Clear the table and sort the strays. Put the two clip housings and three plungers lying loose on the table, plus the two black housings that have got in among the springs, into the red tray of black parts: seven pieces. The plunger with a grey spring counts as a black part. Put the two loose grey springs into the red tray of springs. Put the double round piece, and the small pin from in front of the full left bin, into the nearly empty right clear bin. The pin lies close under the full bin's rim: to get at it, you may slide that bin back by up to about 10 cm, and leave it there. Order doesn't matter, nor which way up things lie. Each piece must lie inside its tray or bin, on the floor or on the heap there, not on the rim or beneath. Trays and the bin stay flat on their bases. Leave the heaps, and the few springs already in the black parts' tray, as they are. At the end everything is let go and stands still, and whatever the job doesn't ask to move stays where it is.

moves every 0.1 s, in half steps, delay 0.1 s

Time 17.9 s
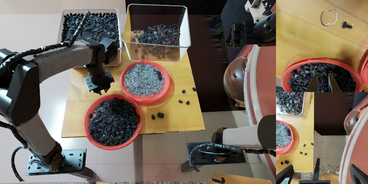C560 R582604354498589546600499507093 L460666341499600496586503551020

L403528529510452497500
L441516531512468497500
L464508532514478497500
L483500525512488497500
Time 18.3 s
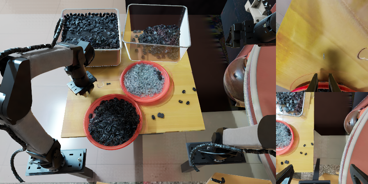C560 R582604354498589546600499507093 L445672343499600495571504571020

L491496514508492500500
L495492510506496500500
L494492506
L494492506
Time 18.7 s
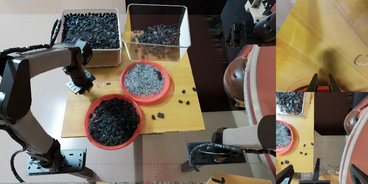C560 R582604354498589546600499507093 L444673345500600498568501573020

L494492504
L494492504
L496492502
L496492502
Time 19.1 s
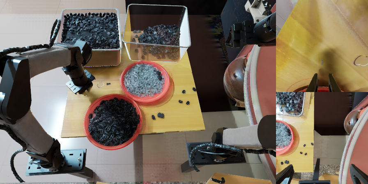C560 R582604354498589546600499507093 L443673346500600498568501573020

L498492502
L498494502
hold
hold
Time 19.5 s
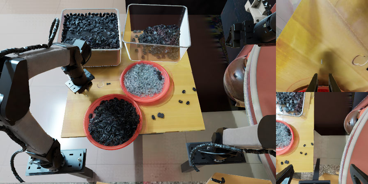C560 R582604354498589546600499507093 L443672346500600500568500574020

hold
L498512496
L496524494
L496534492
L498538496
L500534502
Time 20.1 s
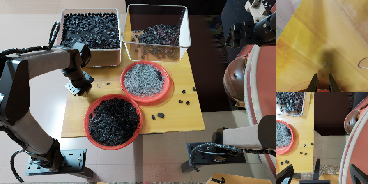C560 R582604354498589546600499507093 L442675344500600499567501574020

L500532506
L500530506
L500530502
L500528500
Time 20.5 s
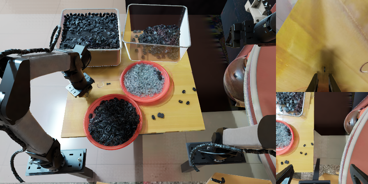C560 R582604354498589546600499507093 L442677345500600501567499574020

L500526498
L500522498
L500520496
L500518496494502500495
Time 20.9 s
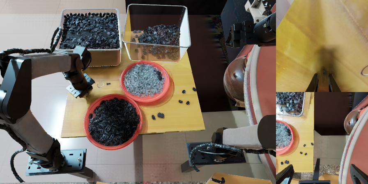C560 R582604354498589546600499507093 L442678345501600502567498574020

L500518496494502500495
L500516496494502500495
L500508498498502500495
L502508500498502500495
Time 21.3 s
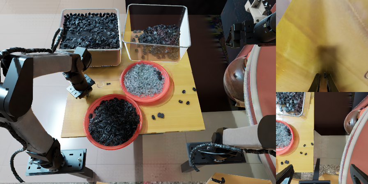C560 R582604354498589546600499507093 L442680345500600500567500574014

L502508500498502500495
L502508500498502500495
L502508498498502500495
L502508496498502500495
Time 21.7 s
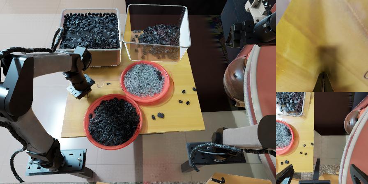C560 R582604354498589546600499507093 L442680345500600500567500574003

L500508496
L500508494
L500508494
L500508494
L500498494498500500509
L500488494
L500464494
L500440496
L502422498
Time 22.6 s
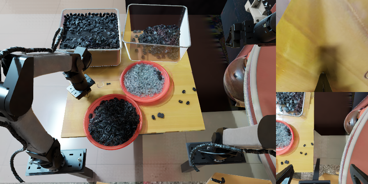C560 R582604354498589546600499507093 L442679345500600499568501574001

L502408504
L502414500
L500428492
L499448488
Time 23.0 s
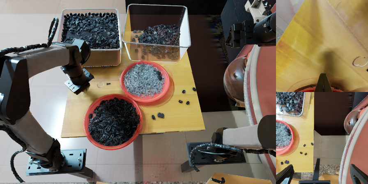C560 R582604354498589546600499507093 L442671346500600499568501574001

L499460490
L500464496
L502464500
L502464502
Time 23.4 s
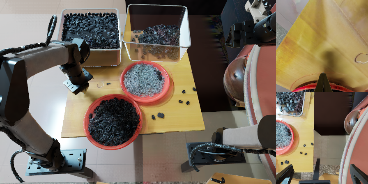C560 R582604354498589546600499507093 L442670344499600497568503574001

L502464504506500498500
L502470504
L502482500
L500496496
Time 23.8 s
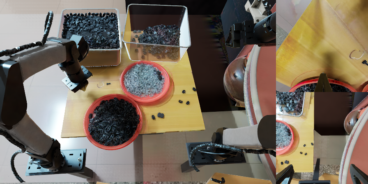C560 R582604354498589546600499507093 L442666345500600500568500574001

hold
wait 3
L524498495
L546492490
L594488491
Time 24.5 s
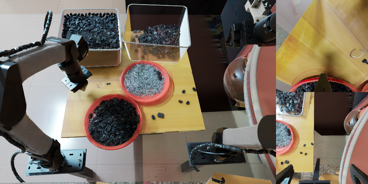C560 R582604354498589546600499507093 L443665344500600499568501573001

L628484498
L651490514500492500500
L655504520496488500500
L654516526494486502500
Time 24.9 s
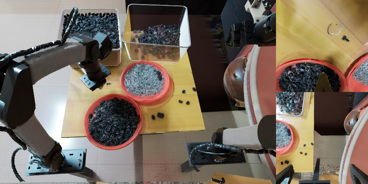C560 R582604354498589546600499507093 L465661346501600502572497569001

L652518530494484502500
L646530537494486504500
L640540543492486504500
L612554540490488506500
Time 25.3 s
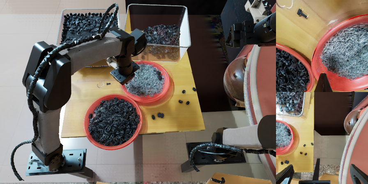C560 R582604354498589546600499507093 L492662354503600503571496570001

L588562536490488506500
L549556518490490508500
L528546509490492508500
L508532496490494508500
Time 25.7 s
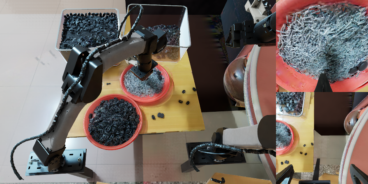C560 R582604354498589546600499507093 L508669362503600503569496572001

L502524492492496506500
L495524486492496506519
L497524488494496506519
L499524490494496504511
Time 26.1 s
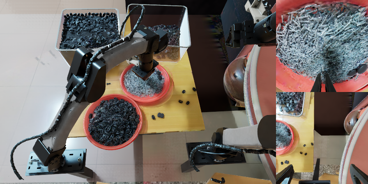C560 R582604354498589546600499507093 L508670363502600502568498573014

L499524490494498504500
L499522490494498504500
L500518492
L500510494
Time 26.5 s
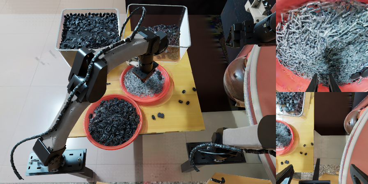C560 R582604354498589546600499507093 L508672362500600500568500574020

hold
hold
hold
R494522500496496498460 L492454490508504496500
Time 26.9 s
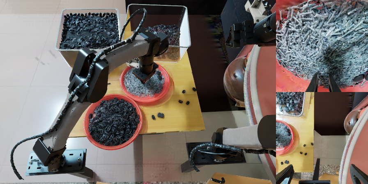C560 R582604354498589546600499507093 L508673361500600499567501574020

R490544503492492496460 L483410481514506493500
R480588503484484493460 L444360469528520493500
R472612507481476487477 L416314470544532490500
R466632510477468483487 L380326472546538496500
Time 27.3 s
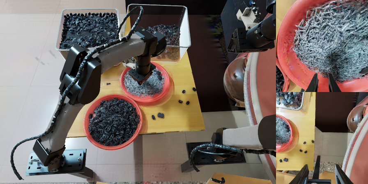C560 R580615354496592538599500511040 L502664355499600500570500571020

R469636516479464483500 L369358483542538502500
R469642522475460483500 L355400491535534510500
R469650524471458483500 L345424494529532517500
R467652524471456485500 L343424490527532517500
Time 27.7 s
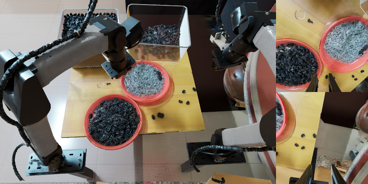C560 R573638353497598521596497529032 L482642348502599516580489559020

R467652520473456489500 L343416488525534515500
R471632517480462491500 L341412484523534517500
R475614515486468495500 L341418482519536519500
R483578513492476496500 L341424482517538521500
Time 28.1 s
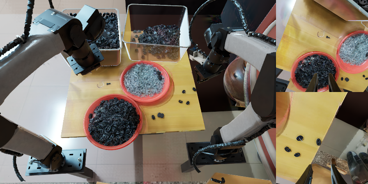C560 R568663356499600503588500548032 L457629345500596527586486550020

R488554509494482496500 L343428482515542523500
R494530504496488498500 L347424486515548521500
R496516498496492498500 L355418491517554519500
R500510492496494498500 L374410502525558517500
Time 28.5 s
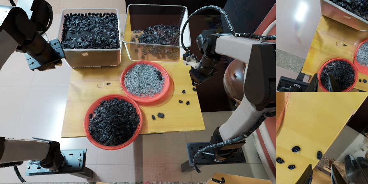C560 R566671358499600502584500554032 L429619342495595531591492540020

R499508488494496498500 L394410507529562519500
R499508486494496498500 L432428511527558517500
R499508484494496496500 L461442516525552517500
R499508484494496498500 L487464517519540511500
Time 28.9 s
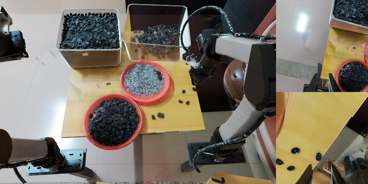C560 R566671359499600503584499555032 L410608342495591541597495523020

R501506488494498498500 L499476516514528507500
R504504492 L499480516512516505500
R502502494 L499480514512510505500
R502500496 L497478514512508505500
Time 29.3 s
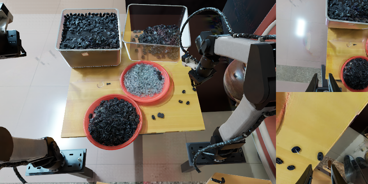C560 R565672358500600501583500556032 L410607343499591542599496511020

L497478514512506505500
L497480512512504503500
L497484510510502503500
L496488508508500502500
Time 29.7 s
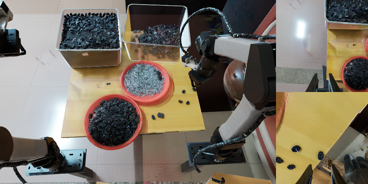C560 R566672357500600500583500556032 L410606343499590545600497509020

L498490504506500502500
L498492502
L500494500
hold
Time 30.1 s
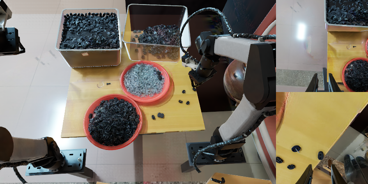C560 R566672357500600500583500556032 L409605344498588547600498508020

hold
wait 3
R498512498500504500500
R498524494500510500500
R498536494500512500500
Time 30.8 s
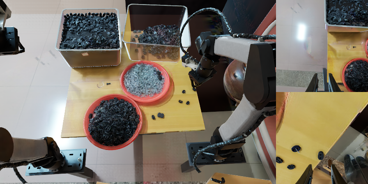C560 R566672357500600499583501556032 L409604344498588548600498508020

R496540498502512500500
R494534506504510500500
R495528510506508500500
R495522514506504500500
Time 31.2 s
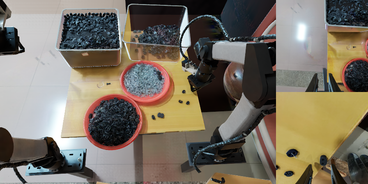C560 R566678354500600498585501552032 L409604344498588548600498508020

R495520512
R495516510
R494514508
R496510506502502500495
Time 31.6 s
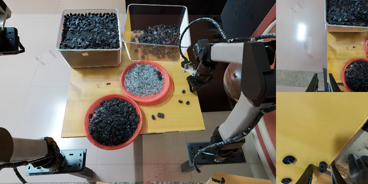C560 R566680355500600499586500551032 L409604344498588548600498508020

R496510506502502502495
R494508506502502502495
R494508504502502502495
R496508504502502500495
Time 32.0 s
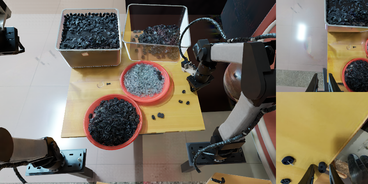C560 R566680355501600499586500551026 L409604344498588548600498508020

R496506504502500500495
R496506502500500500495
R498506500500500500495
R498504502500502500495
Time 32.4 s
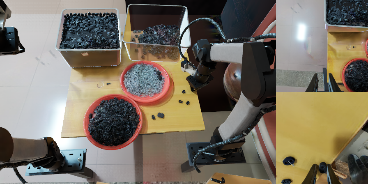C560 R565680355501600499586500551019 L409604344498588548600498508020

R498504500500502500495
R498496500500500500495
R500488500500500500495
R500464500500500500495
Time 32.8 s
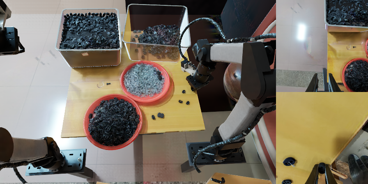C560 R565680356500600500586500550013 L409604344498588548600498508020

R500440502500500500495
R498420502500500502495
R498406508504500502495
R500416504504500502495
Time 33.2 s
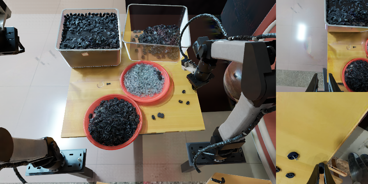C560 R565676356501600498586500550010 L409604344498588548600498508020

R502430498502500500508
R502452494
R502462494
R502466500
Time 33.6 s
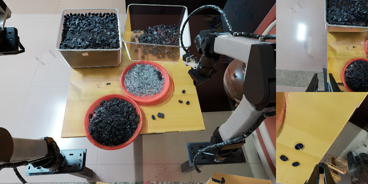C560 R565670356501600497586501550010 L409604344498588547600498508020

R500466504506500502500
R500466506508500502500
R500466506508500502500
R500470508508500502500
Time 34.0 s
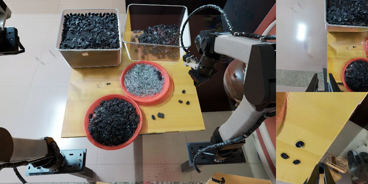C560 R565669355501600497586501550010 L409604344498588547600498508020

R500480506
R500494502
hold
hold
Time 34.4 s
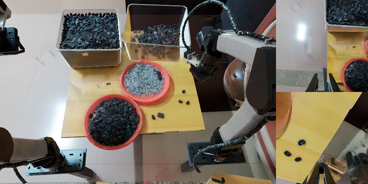C560 R565665356500600500586500550010 L409604344498588547600498508020

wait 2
R478496491
R455488480
R412486456
R381486438
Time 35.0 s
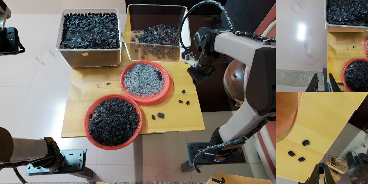C560 R561664355500600500585500552010 L409604344498588547600498508020

R362492421498506500500
R359502413496512498500
R361508413494516496500
R360508417496518496500
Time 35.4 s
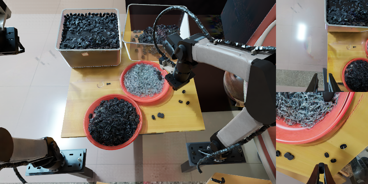C560 R536662343499600502582500558010 L409604344498588547600498508020

R356512425496520498500
R354516429496520498500
R356526427496520498500
R354532427498520496500
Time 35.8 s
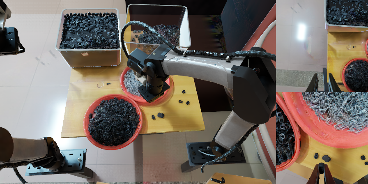C560 R511662330499600501582500557010 L409604344498588547600498508020

R373540434498518496500
R389548444498518496500
R430546463498516496500
R453542478498514498500
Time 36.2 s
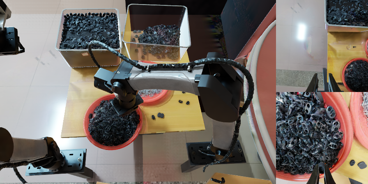C560 R489666319499600501583500555010 L409604344498588547600498508020

R478530491498510498500
R486520497498508500500
R490516499498504500522
R492516498498504498522
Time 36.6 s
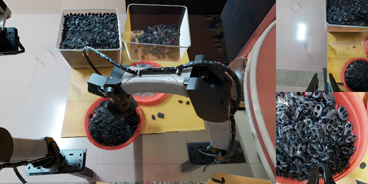C560 R486669317500600500586500552015 L409604344498588547600498508020

R492518498500502498513
R492518498
R498518496
R498510498
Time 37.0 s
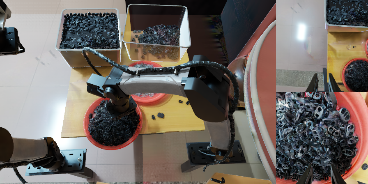C560 R485670317500600500586500551031 L409604344498588547600498508020

R498504500
hold
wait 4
R510476501500492502506
R518452503500486504506
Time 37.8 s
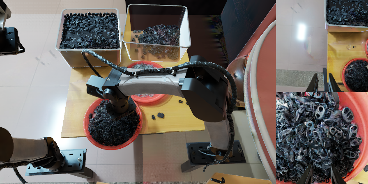C560 R485671317500600500586500551033 L409604344498588547600498508020

R534434506502456506500
R548418508504428508500
R571432510504402508500
R589462510504388500500
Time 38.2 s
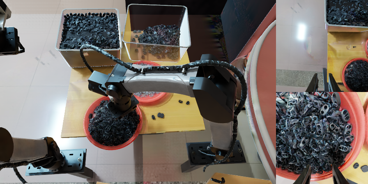C560 R487664318497600501574501567037 L409604344498588547600498508020

R595492509504378496500
R585504510504372496500
R581516512502370498500
R579524514502368502500
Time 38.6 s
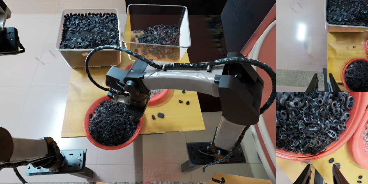C560 R501663319500600500528500596037 L409604344498588547600498508020

R575534512500380502500
R567538513500394504500
R543530512502418506500
R529520511502438506500
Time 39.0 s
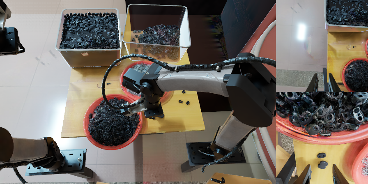C560 R514671320503600498476502597037 L409604344498588547600498508020

R510504507504460508500
R506496506504476508500
R506492504502486506500
R508490502502492504500
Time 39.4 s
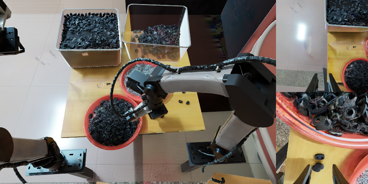C560 R515673321502600500457501590037 L409604344498588547600498508020

R510492501500494502500
R512490499
R510492499
R508496498
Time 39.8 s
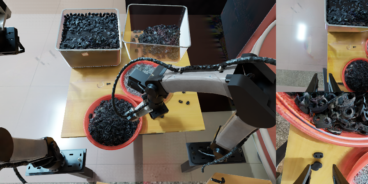C560 R516672321500600501455500589037 L409604344498588547600498508020

R506500496
R506502496
R506502496
R504500496
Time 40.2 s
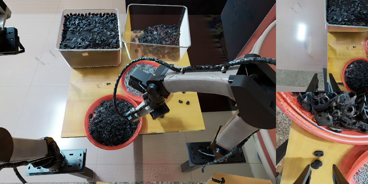C560 R516672321500600501454500589037 L409604344498588547600498508020

R502500498
hold
hold
hold
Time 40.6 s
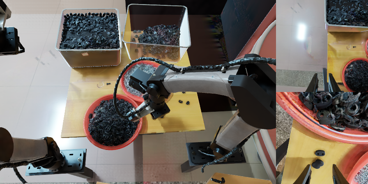C560 R517672321501600500454500589037 L409604344498588547600498508020

hold
R498512496500504502500
R500524494500506502500
R500536492500508502500
R496540494502508502500
R490536499502506504500
R488534501502506504500
